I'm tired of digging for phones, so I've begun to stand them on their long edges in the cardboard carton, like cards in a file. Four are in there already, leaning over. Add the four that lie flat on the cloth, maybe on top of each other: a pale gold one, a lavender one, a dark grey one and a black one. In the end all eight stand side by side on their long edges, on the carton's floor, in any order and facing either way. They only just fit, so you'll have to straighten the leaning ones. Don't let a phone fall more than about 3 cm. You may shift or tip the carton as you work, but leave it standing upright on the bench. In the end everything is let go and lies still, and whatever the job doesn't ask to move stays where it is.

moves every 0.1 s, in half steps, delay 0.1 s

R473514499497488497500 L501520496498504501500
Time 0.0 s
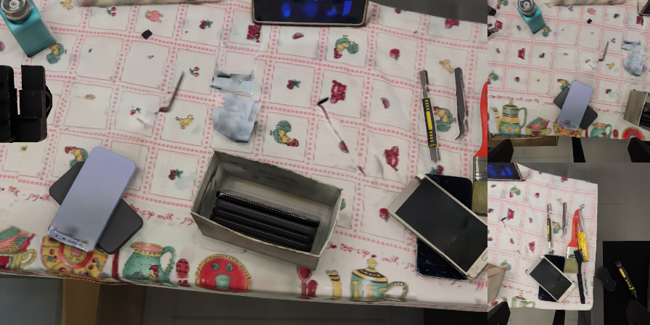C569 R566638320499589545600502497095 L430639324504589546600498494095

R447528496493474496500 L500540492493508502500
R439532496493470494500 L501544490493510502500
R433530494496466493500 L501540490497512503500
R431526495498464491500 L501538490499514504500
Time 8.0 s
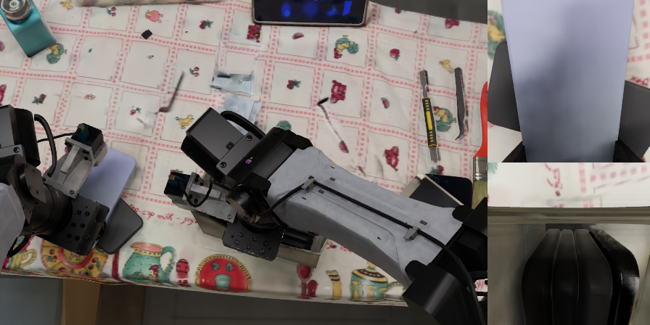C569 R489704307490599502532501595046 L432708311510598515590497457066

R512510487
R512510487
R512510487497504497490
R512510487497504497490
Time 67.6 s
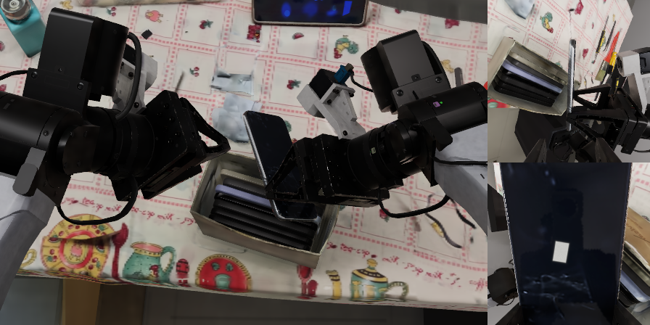C569 R499675310427568492567573514068 L482654314560577520573437527041

R480468505505494514490 L506504510505502497500
R485478502503496511490 L504504509
R492490500500498506490 L502502509
L500500506
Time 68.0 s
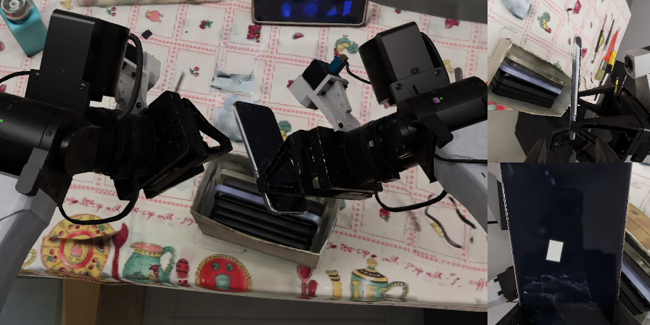C569 R496671311423564492562577517068 L482655314561577520572436525041

L501500504
hold
hold
hold
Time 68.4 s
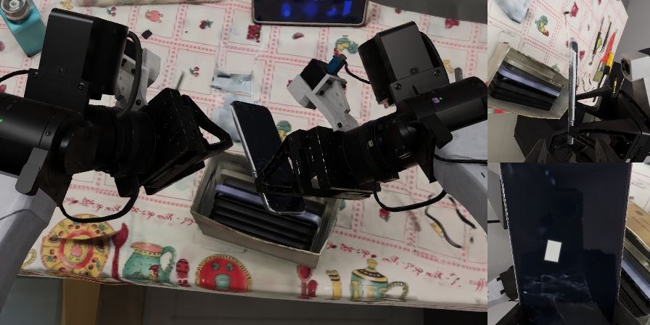C569 R496671311423563491561578517068 L482654315562576521572435524041

hold
L521522506
L542542512
L544546514
L541548524
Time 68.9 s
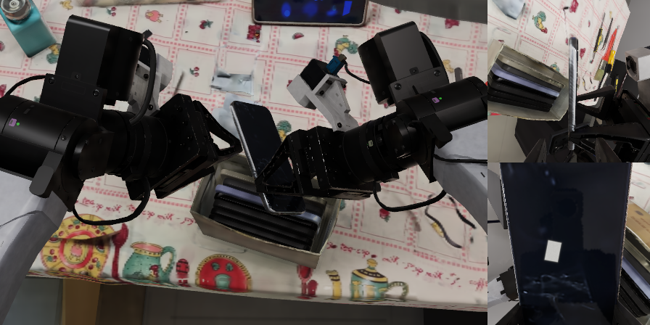C569 R496671311423563491561578517068 L486658314562576519572435523041

L539546531502492501500
L531538529501492502500
L526530526501494502500
L513514522504492501495
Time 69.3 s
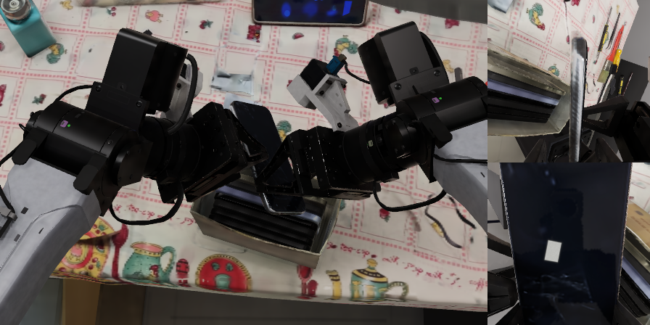C569 R496671311423563491561578517068 L492666316562576518573435523041

L505506518504494501495
L501504511501494502500
L502502509
L500504506
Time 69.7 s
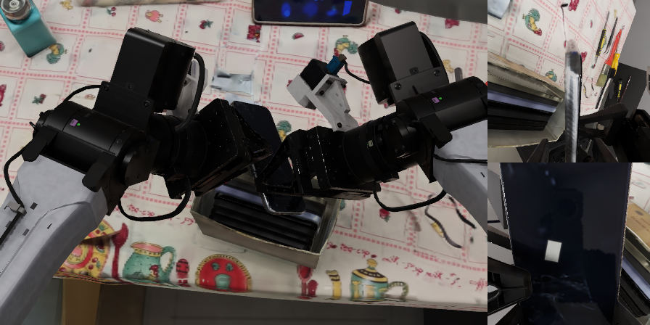C569 R496671311423563491561578517068 L493667318562576520572435523037

L500504506
L500504506499496502489
L499502504499498502489
L499502502499498502494
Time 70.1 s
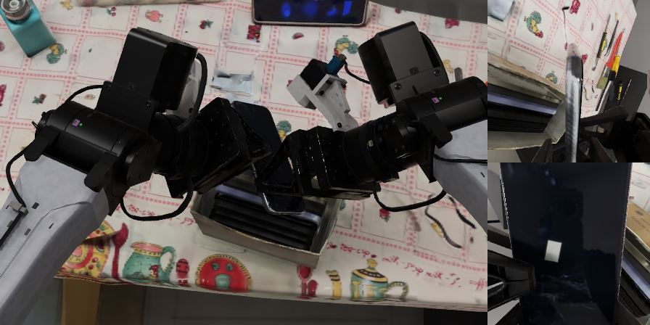C569 R496671311423563491561578517068 L493667318561576521572435525027

hold
hold
hold
L502498501501502498474
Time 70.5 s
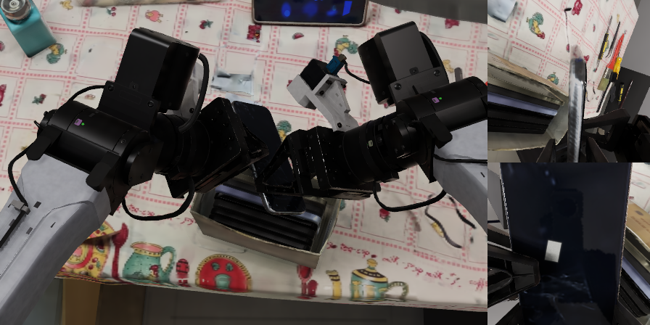C569 R496671311423563491561578517068 L493667318561577521573436525026

L502498501501502498474
L500498500501500498492
L500498500498500499493
R502500501501500498527 L500498500498500499493
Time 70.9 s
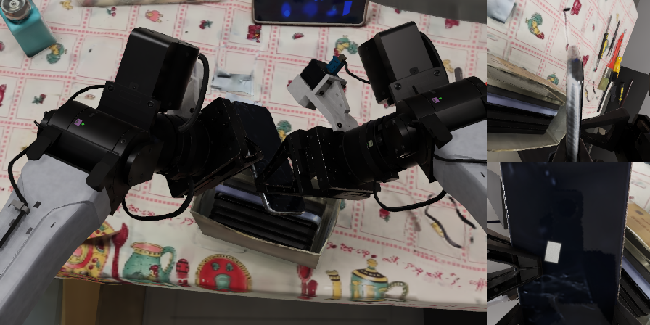C569 R496671311423563491561578517068 L493667318561577521573436524008

R502500501501500498527
R502500501501500498523
R504500499 L502492499
R528482504 L502490501
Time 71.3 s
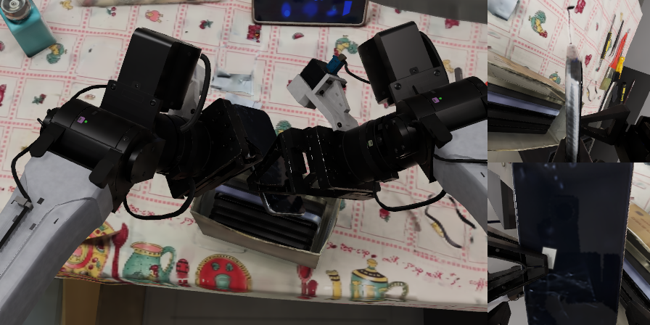C569 R496671311422563491561578517094 L493669318560577520573437526008

R552466506501504498500 L502490501
R562456507 L502490501
R573464512498516491488 L506492502496488505493
R574474510497522487488 L507494504489476511493
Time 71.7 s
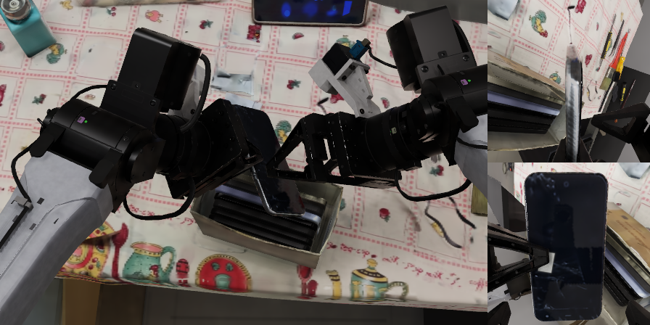C569 R503666314423563496562577516091 L493668318560578520573437526008

R573488514499530481482 L507496506485466519493
R568494517500536479488 L501506511479458525493
R561496521502538478483 L493518509476454529493
R554502521500536479489 L488522507476456527493
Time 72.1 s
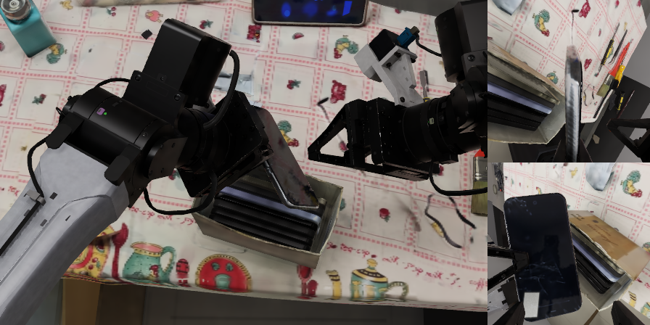C569 R513664318429570508570571506065 L496666319551584521573445541008

R546506521498534483494 L484520506479460523493
R534508513497524489500 L484518506479460525493
R523506506498516493500 L488516505477458529493
R515504500499510496500 L491518504475454530493
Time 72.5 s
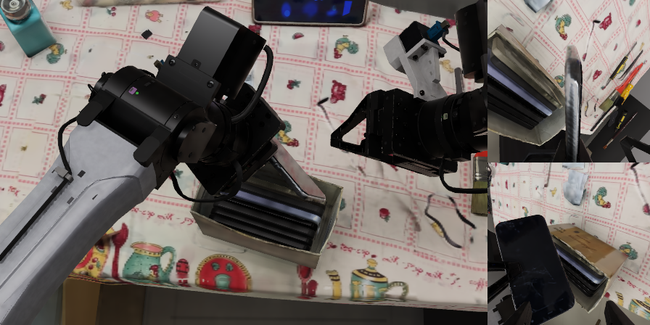C569 R518664321434574515575566499060 L497667320541589520569456557008

R513504499499508498500 L487520501474452532493
R511504497499506498500 L482522499472450534493
R509502496499506498500 L478522496471450536493
R507502496 L479524494471450538493
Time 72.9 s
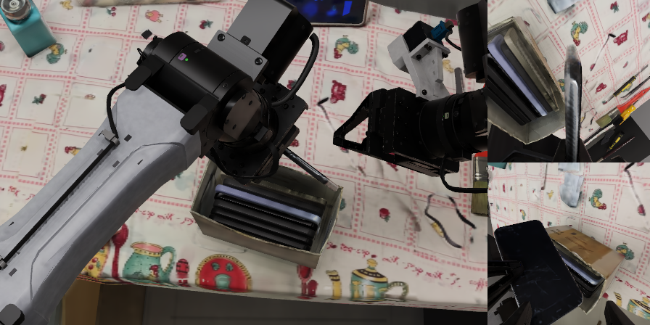C569 R519665321436575516575566497060 L499668321527595516560470574008

R505500497 L475524491471452538493
L474528489471454538493
L473528486473456538493
L471526484476464533493
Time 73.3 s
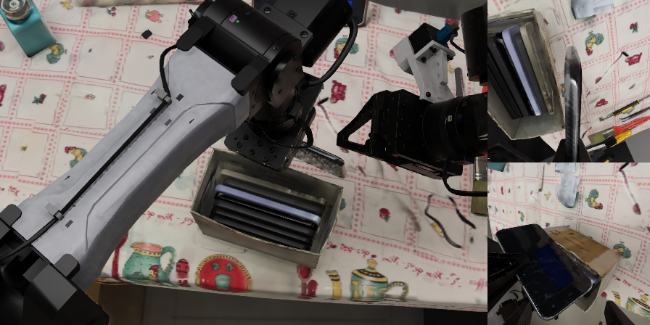C569 R519665321437575517576565496060 L501670323514599509546486588008

L470520481482476528493
L468516481488486522493
L467512483491492518493
L471512486493496517493
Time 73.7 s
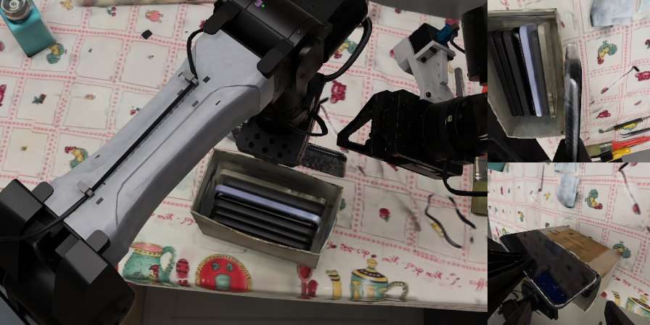C569 R519665321437575517576565495060 L500671323507600504536494593008

L473512486493496517493
L473512486493498517493
L478510490494498515493
L484510491495500511493
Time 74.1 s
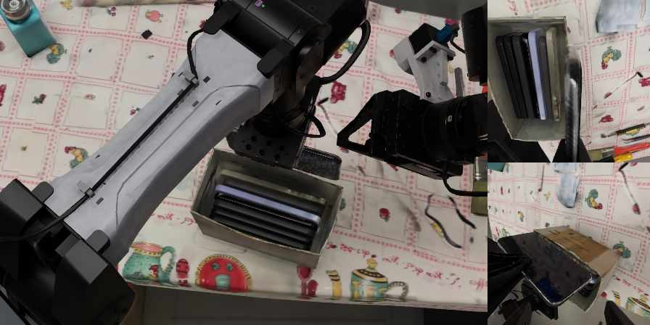C569 R519665321437575517576565495060 L498671322503600503535496594008

L491508495498500506493
L496502499
hold
hold
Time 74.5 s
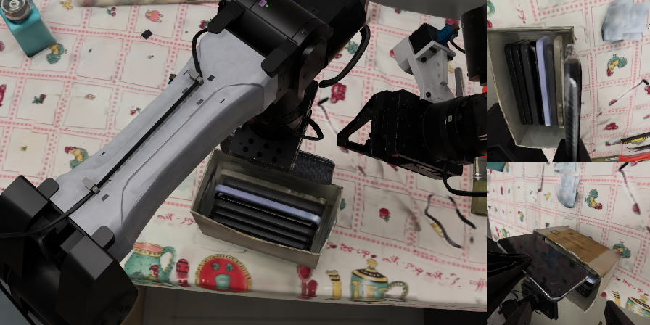C569 R519665321437575517576565495060 L497672321500600501535499594008

hold
L502506499
L504512499
L508514500501498498493
L509510505
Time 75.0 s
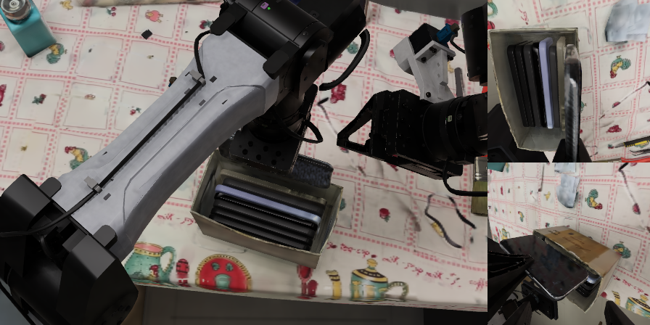C569 R519665321437575517576565495060 L496674321498600500535500594008

L511512507504498495493
L509514507504498495493
L507518506
L509514507504500495493
